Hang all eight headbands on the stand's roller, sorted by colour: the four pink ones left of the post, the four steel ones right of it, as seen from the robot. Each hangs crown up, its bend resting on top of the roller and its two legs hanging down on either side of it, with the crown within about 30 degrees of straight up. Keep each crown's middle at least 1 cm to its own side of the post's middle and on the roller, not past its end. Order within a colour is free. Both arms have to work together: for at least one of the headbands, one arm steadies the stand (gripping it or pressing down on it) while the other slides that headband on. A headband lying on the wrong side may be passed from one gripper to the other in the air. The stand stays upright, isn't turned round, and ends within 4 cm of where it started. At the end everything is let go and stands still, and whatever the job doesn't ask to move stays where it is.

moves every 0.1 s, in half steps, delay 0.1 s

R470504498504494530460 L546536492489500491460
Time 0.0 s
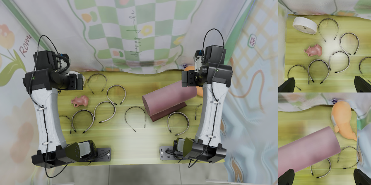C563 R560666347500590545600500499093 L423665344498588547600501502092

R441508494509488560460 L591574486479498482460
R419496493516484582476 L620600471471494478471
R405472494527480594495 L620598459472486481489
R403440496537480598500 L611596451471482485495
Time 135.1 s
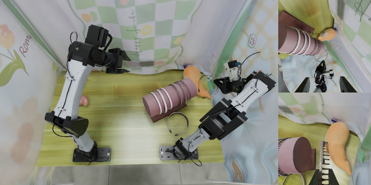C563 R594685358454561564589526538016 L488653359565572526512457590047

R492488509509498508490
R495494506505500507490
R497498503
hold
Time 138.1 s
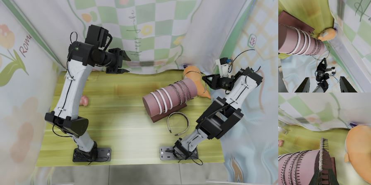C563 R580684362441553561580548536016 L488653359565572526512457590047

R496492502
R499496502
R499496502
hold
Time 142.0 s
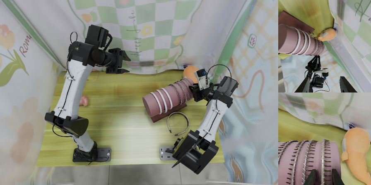C563 R565691353464561571591506541026 L488653359565572526512457590047

R532366459512496492534
R529356467518492489516
R520372470519492487500
R509418484516492490500
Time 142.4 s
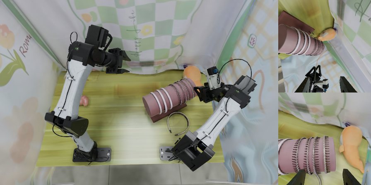C563 R570674344465562570592509539059 L488653359565572526512457590047

R505452497513492490500
R499474502510494495500
R499480502507496498500
R497478500507498498500
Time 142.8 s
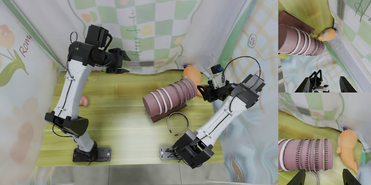C563 R571669343465561571591504541059 L488653359565572526512457590047

R498478499507498498500
R498482499
R500488500
R497494500
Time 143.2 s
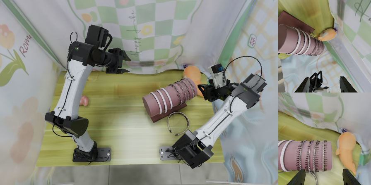C563 R571667343465559573591502542059 L488653359565572526512457590047

hold
hold
hold
R498544466474518509483 L467528474501518498500
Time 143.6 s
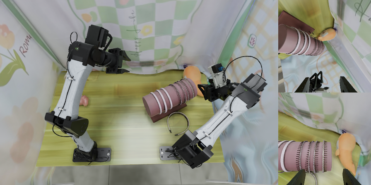C563 R571666343465559573590502543059 L488653359565572526512457590047

R497590434449534517483 L431556448505536497500
R493628401429548521491 L416562423517548486500
R493644388418554522500 L428544403532558475500
R492646387414558521500 L448530392547558464500
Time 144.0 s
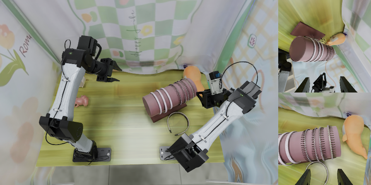C563 R569677334468571563594518528043 L474667352566573515520462590047

R489642390412560516500 L462526394555554458500
R493634410411562508500 L474526398565542453500
R496626428411564502500 L483524406573532449500
R505618446417568489500 L492520414583518450500
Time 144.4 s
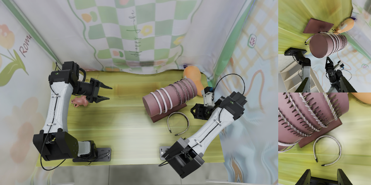C563 R565697320474589536595531493042 L464678335581557513527443578047

R514614454423576476500 L497516424591506452500
R520596459437572469500 L503502447580498463500
R523578461448568466500 L505488473570496474500
R523550470464550471500 L507476492548498484500
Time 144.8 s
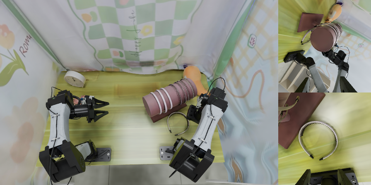C563 R564713316488599509590515459042 L462686322591533526514418555047

R521532476477534480500 L506474500533498489500
R518520482486520485500 L506476502521500491500
R513518485491510489500 L504480501512498492500
R509518487491506492500 L503482503509498492500
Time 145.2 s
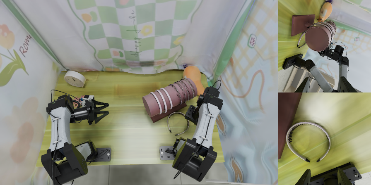C563 R566716314495600502583505445042 L462685321592526530511410543047

R509518487491504492500 L503484503507498492500
R506512490494502495500 L502486501505498494500
R505508494 L502490501
R503504497 L500494500
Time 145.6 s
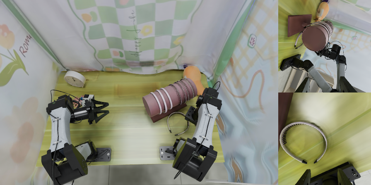C563 R567717313498600499582501443042 L462683321592523532508409541047

hold
hold
hold
hold
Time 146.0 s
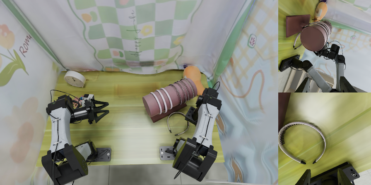C563 R567718312499600498582500443042 L462682321592522532508408539047

R497540495487510512500
R495580488473522525500
R487594481470526529500
R484584478474526527500
R485558490487518518500
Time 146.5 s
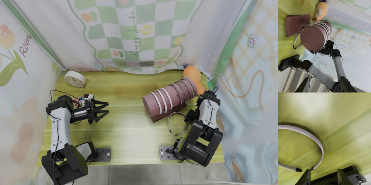C563 R567730310489598484577498437042 L462682321592522532507409540047

R487546494495514512500
R489532498499508507500
R490524496500508506500
R493512499500506506500
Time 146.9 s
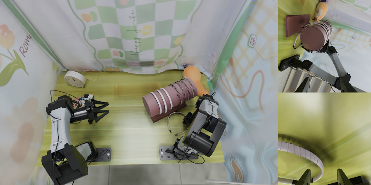C563 R566739309484597480574499433042 L462682321592522532507409540047

R493504499500504506500
R496500502502504504500
R496500502
R496500502
R496500502
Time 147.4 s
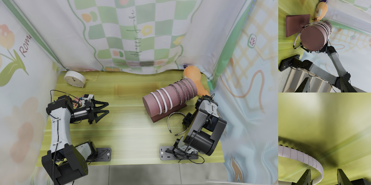C563 R566740308483597480574499433042 L462682321592522532507409540047

hold
hold
hold
hold
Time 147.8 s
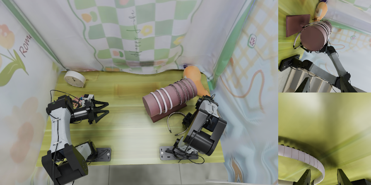C563 R565740309481596481573501432042 L462682321592522532507409540047

hold
hold
R502500501500500500460 L494520529509500505500
R502500501500500500460 L489540556519500509500
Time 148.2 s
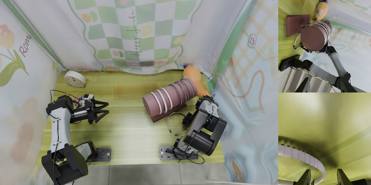C563 R565740309481596481573501431030 L462683322592522533509408538047

R500498500500500500482 L489550567516500506500
L499552560506500500500
R503492500 L503542555504500498500
R503484500 L508534552501502496500
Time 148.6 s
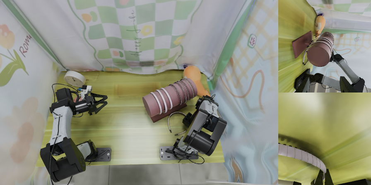C563 R565740309481596481573501431005 L458689335589522539517403515047

R508454499501498496496 L513526546501502493500
R515426497507496492496 L516522543504502493500
R545398494524488476496 L519512533504504490500
R564386481535480462496 L523508528502504489500
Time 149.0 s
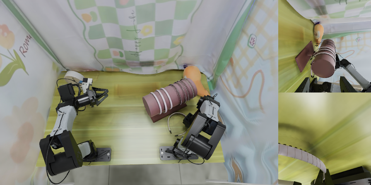C563 R564733306480596481571501430005 L458692346589517543521402497047

R565380480546468447496 L530502518502506489500
R560378488549458440496 L532498509500508487500
R540372518554448441496 L534494500502510486500
R520368541557442443496 L536490494503512487500
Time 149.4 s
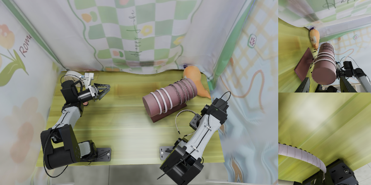C563 R573715304507599508578500437005 L460689352590509543520404478047

R495364564559436453496 L538488480500514484500
R476362577561432457496 L540486471502516486500
R457354590564426463496 L539488465496516486500
R440356588561422466496 L535492462493516486500
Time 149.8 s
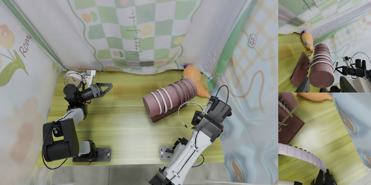C563 R574694313526586544591493460005 L465684351592499539516410460047

R424356585561418469496 L526500473489512491500
R415356580560418467496 L517512483480508493500
R405362574559416469496 L512512489483504496500
R397364567556414469496 L512508489490504496500
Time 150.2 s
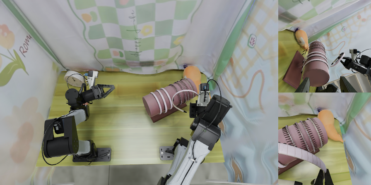C563 R564673327515562577598483494005 L467682348594496535511409460047

R390376561552414468496 L512504489494504498500
R385384560551414465496 L512504489494504498500
R383404563548414465496 L508502491
R382418560548416462496 L504500495
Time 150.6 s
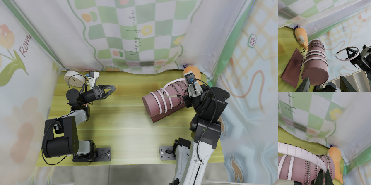C563 R549654339485536592589463528005 L468683347594496534509407463047

R377438557550418461496 L503496497
R369454554552420461496 L501496498
R364484544552424461496
R363514540551428459496
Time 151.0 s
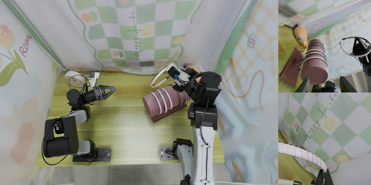C563 R530642351451513586562436545005 L469683347594496533509407464047

R361532523555432460496
R362536507562434461496
R367544483565436464496
R370538464570438468496
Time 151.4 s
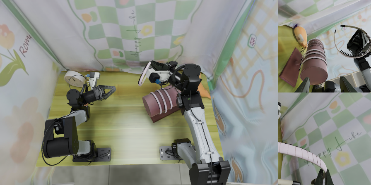C563 R508646358424500565533413538005 L469683347594496533509407464047

R377544441574440472496
R384546426578442477496
R425536443551460483496
R462524467526478488496
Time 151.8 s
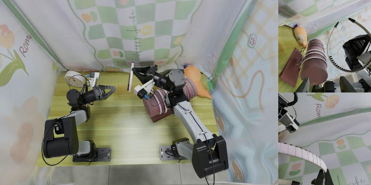C563 R489652350407489536514401508005 L469683347594496533509407464047

R487506484514492493496
R492500488510496498496
R492498491507496498496
R492500491
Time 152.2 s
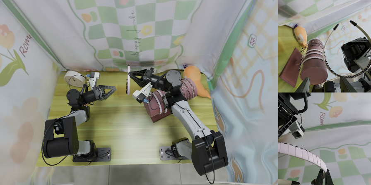C563 R487654348405490530511401501005 L469683347594496533509407464047

R495498493
R495498496
hold
hold
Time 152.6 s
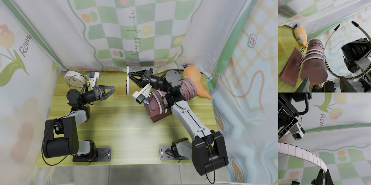C563 R486654347405490528510401499005 L469683347594496533509407464047

hold
hold
L529500515503498500490
L559500530503496500490
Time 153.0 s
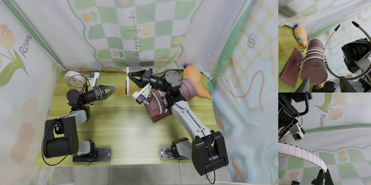C563 R486654347405490528510401499005 L469683347594496533508407464045

L571496540504494501495
L562486554511488502500
L548484555513486503500
L539490552510486504500
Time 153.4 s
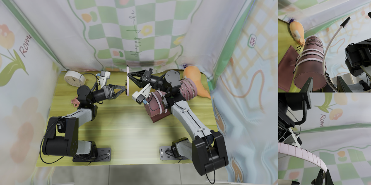C563 R486654347405490528510401500005 L482684348596497529507406466038

L522492542509486502500
L508492536509488502500
L499496528506490502500
L499496526504494501500
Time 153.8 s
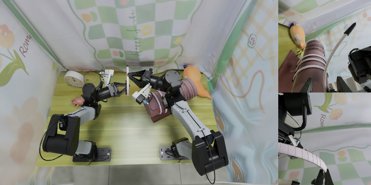C563 R486654347404490528510401500005 L486684351594497533509407465038

L499494523504496501500
L500494521504496501500
L500494516
L499498510
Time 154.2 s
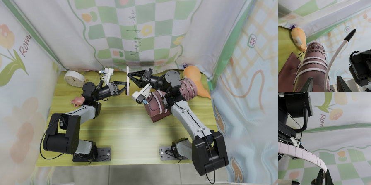C563 R486654347405490528510401500005 L486683353594497534510407463038

L500502506
hold
hold
hold
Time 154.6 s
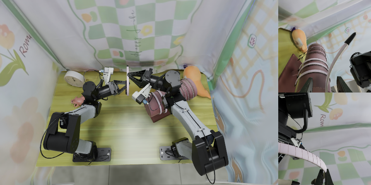C563 R486654347405490528510401500005 L486683354594497535511408463038

hold
L500500500500500500462
L500500500500500500462
L500500500500500500487
hold
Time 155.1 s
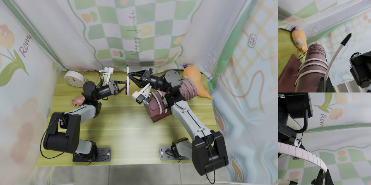C563 R486654347405490528510401500005 L486683354594497535511408463004

hold
hold
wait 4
R507498498500500500528
R511500496500500500528
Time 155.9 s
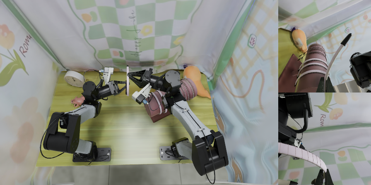C563 R486654347405490528510401500009 L486683354594497535511408463004

R532502491499504502518
R553508485
R565518480489520501500 L490498496502500504496
R565532474482534500500 L481498494506500508496
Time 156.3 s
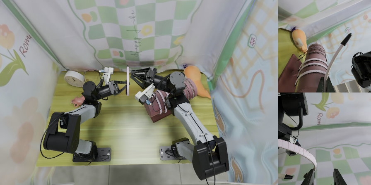C563 R491651345406488531512401497031 L486684354594498535511407464004

R553544469477550496517 L462488483515500516496
R546552477475566492517 L446472474527502521496
R529566475476564479508 L445464466536504526496
R519574474478560468500 L455462464542506528496
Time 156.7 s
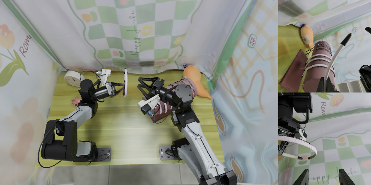C563 R497655335414497551509401510048 L480687353593508537520407470004

R510576467480550453500 L468466464545506531496
R507564461482542442500 L476468469545506534496
R507544458491536434500 L481470473544506538496
R507538461498532429500 L480470480544506541496
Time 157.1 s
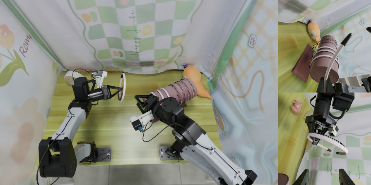C563 R494668321425530558484405528048 L476686346591521535533413464004

R505548470510534424500 L478472486543508545496
R501552474520538422500 L478476492537512545496
R501540477545540433500 L481482491529518549496
R497522476567536447500 L484492491519524551496
